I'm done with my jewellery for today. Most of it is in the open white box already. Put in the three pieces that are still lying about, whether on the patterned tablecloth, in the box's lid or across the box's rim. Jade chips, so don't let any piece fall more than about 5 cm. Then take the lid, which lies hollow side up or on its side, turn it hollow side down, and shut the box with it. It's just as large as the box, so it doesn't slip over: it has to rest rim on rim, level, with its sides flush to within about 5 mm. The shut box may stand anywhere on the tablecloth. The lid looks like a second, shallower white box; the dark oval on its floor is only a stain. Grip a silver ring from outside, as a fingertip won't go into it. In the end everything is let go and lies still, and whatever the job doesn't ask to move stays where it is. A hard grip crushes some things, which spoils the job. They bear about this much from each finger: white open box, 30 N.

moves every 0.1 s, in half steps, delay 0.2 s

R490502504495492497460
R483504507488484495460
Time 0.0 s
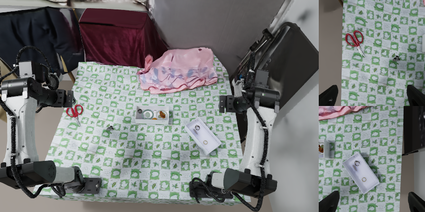C556 R577659358500588548600500498094 L399661362502589545600497500094

R474530510483476493466
R470556508481472490486
R470576502478472490493
R473586505478470487500
R475584514482470486500
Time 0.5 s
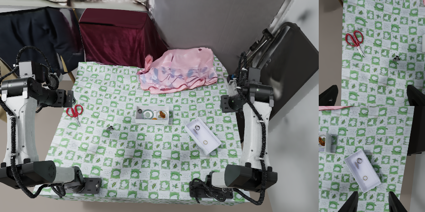C556 R573664360497591541600500510042 L399661362502589545600497500094

R476584518485470486500
R478584520485470486500
R478586520485470486500
R478584520485470486500
R476586518484470488500
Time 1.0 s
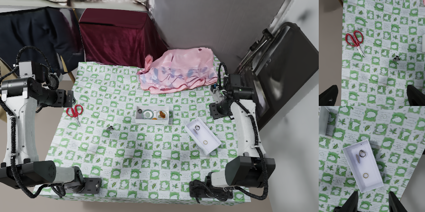C556 R567681361495596527596497528042 L399661362502589545600497500094

R476586518484470488500
R476586516484470488500
R473588518485470486500
R472586520485470486500
R472588522488468487500
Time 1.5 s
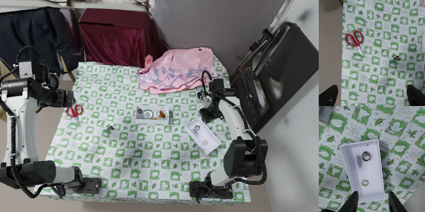C556 R561698364497599516589496546042 L399661362502589545600497500094

R484562515491476490500
R490562509495482491500
R494558508496488493500
R491566505496488493500
R490564504495490494500
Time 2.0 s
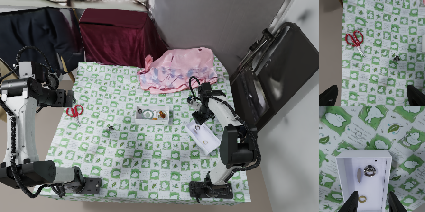C556 R557711368500599510581494559042 L399661362502589545600497500094

R491554502496490496500
R496538501498492494500
R502532493496494496500
R504530486492496494500
R506530479489498496500
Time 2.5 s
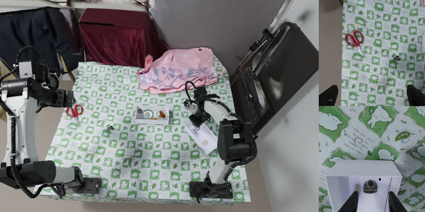C556 R555720370500599510578493562042 L399661362502589545600497500094

R506530476488498495500
R509530474488498495500
R509530474486500496500
R510528475488500495500
R507522478489500496500
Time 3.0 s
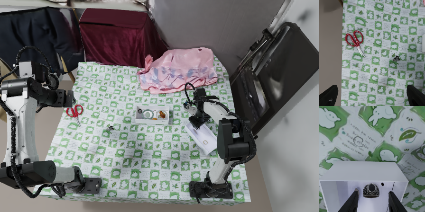C556 R555723369501600509578494563042 L399661362502589545600497500094

R506518479490498495500
R505516482490498495500
R508516482490500495500
R508516482490500495500
R507512483492500497500
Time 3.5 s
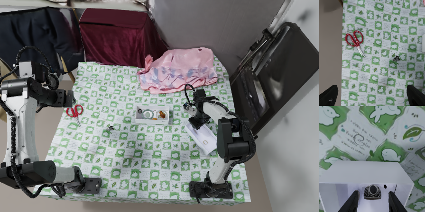C556 R555724368501600508578494563042 L399661362502589545600497500094

R504508489495500497500
R503502492
R502502493
R500500494
R500500494
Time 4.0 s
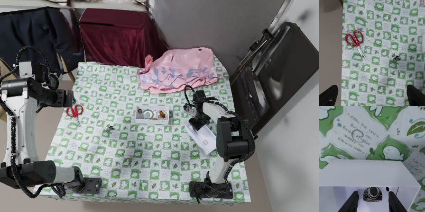C556 R556726367503600506578494563042 L399661362502589545600497500094

R500500494
R500500494
R499500496
hold
hold
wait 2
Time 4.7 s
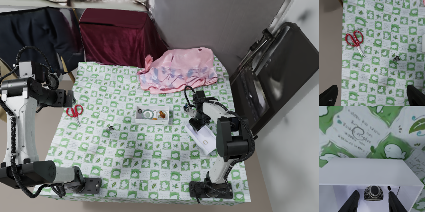C556 R556726366503600505578495563042 L399661362502589545600497500094

hold
R500500500501500501470
R500500500501498501470
R499500501501498501484
R499498501501500501488
R499498501501500501488
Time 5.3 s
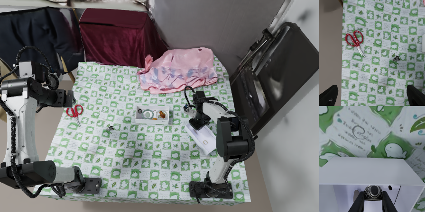C556 R556726366503600504578495563025 L399661362502589545600497500094

R499498501501500501488
R499474501
R500450503
R497408503
R494368508
R466378522510496502490
R441406520510494502490
R428444513504492502490
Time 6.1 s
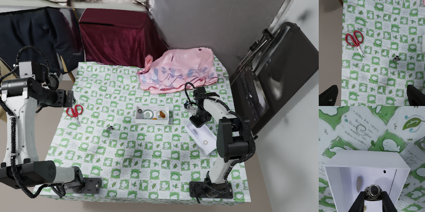C556 R556717367504600503577495563025 L399661362502589545600497500094

R423468515
R423484525504500502490
R420496531
R417500530505504503490
R414496539508506503490
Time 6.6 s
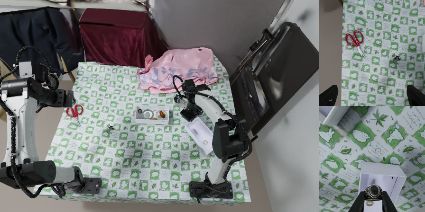C556 R541710370502600506572494569025 L399661362502589545600497500094

R415494540510506505490
R412494543510508505490
R413494540510508505490
R415494540510510505490
R416496537507510505490
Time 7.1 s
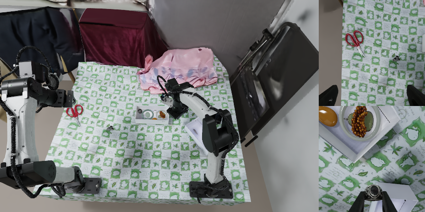C556 R525712375501600508570494571025 L399661362502589545600497500094

R416496537507512505490
R416498535507512505490
R416500532507512505490
R416498532505512503490
R422498532505512503490
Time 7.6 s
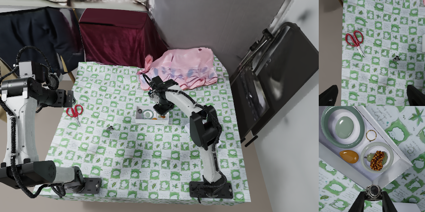C556 R507713381498599511572494569025 L399661362502589545600497500094

R445496522504512502490
R459498515503512500490
R467496514503512500490
R463496519504510502490
R465498515504508502490
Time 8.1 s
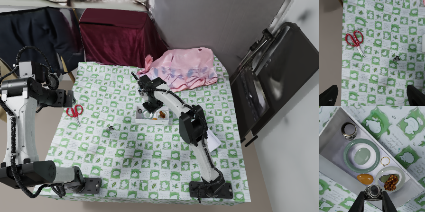C556 R494714385496599512574495567025 L399661362502589545600497500094

R470500511503508500490
R474498510503508500490
R477498510503508500490
R480498510503508500490
R480498510503506500490
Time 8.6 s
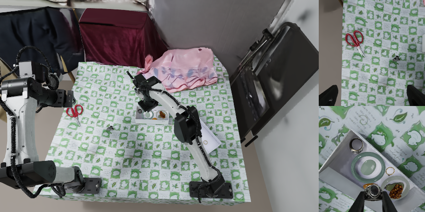C556 R489715387495599513576495565025 L399661362502589545600497500094

R481498509503506500490
R486498505
R491498502
R493498504
R491498505
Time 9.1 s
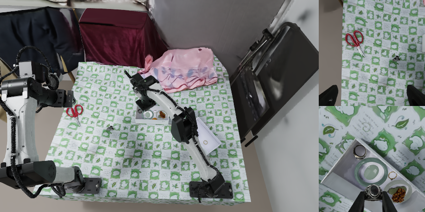C556 R486715388495599513577495564025 L399661362502589545600497500094

R493496507
R493498507
R494498505
R496500504
hold
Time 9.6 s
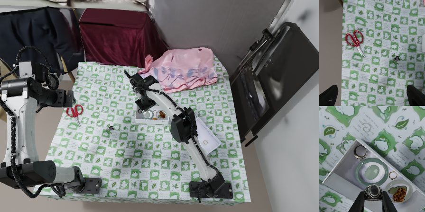C556 R485715389495599514577495563025 L399661362502589545600497500094

hold
hold
hold
R499516501503500503490
R496530501
R496536501504500504490
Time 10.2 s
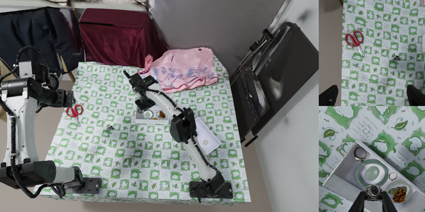C556 R485715389496599514578494562025 L399661362502589545600497500094

R490508509511500509490
R485490513513500512490
R486472515513500512490
R488464513513498512490
R491468508512498511490
